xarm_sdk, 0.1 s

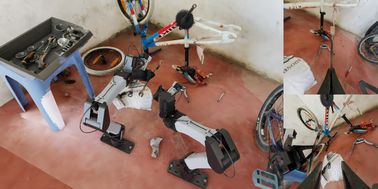R 269 48 267, 92 38 -11, 24 -75 -62, 45. L 334 139 285, 77 -46 -44, -30 -87 39, 4. Camera -431 -162 983, 62 30 -72, 43 -90 -1
right.set_servo_cartesian([269.2, 47.6, 266.5, -100.2, -51.3, -59.3])
right.set_gripper_position(411)
left.set_servo_cartesian([334.1, 139.3, 285.1, 138.0, -53.9, 17.2])
left.set_gripper_position(40)

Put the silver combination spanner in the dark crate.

right.set_servo_cartesian([285.8, 28.7, 249.8, -107.2, -54.3, -56.1])
left.set_servo_cartesian([338.6, 173.4, 312.8, 154.8, -60.2, 8.4])
left.set_gripper_position(0)
